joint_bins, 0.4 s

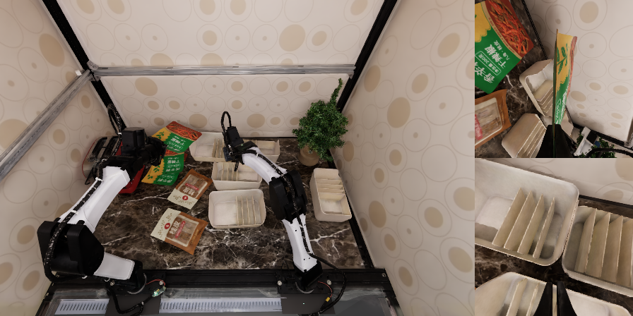R joints 31 128 112 -33 13 11, 531 -42 130, 66 12 -74, 23 -97 4, 6. L joints -9 85 74 -22 7 -75, 448 237 262, 81 -21 -55, 48 -32 82, 2. Camera -123 -58 889, 63 0 -78, 0 -100 0

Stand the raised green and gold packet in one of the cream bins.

144 90 75 164 140 121 30 124 125 139 109 133 138 0
